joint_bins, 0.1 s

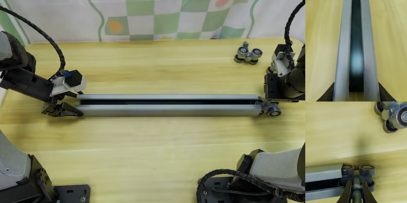R joints -32 73 42 -39 -5 -24, 233 -361 70, 34 -11 -93, -14 -99 7, 18. L joints 15 105 53 -54 43 113, 252 177 26, -3 -71 -70, -100 4 0, 55. Camera -87 -3 554, 54 -4 -84, -5 -100 2

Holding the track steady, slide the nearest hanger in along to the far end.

129 129 129 128 126 125 38 128 128 128 128 128 128 37
